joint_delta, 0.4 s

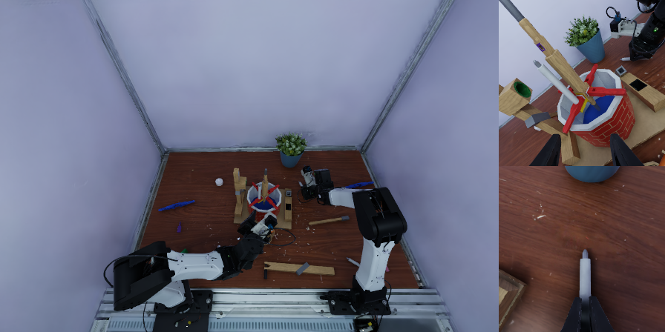R joints 11 116 61 5 -7 -4, 469 -195 18, 61 23 -76, 32 -95 -3, 10. L joints -67 82 28 34 -48 17, 252 34 161, 93 -28 -23, -36 -77 -52, 50. Camera -104 50 895, 64 3 -77, 1 -100 -3

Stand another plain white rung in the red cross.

R500477506516499502490 L500500500500500500501
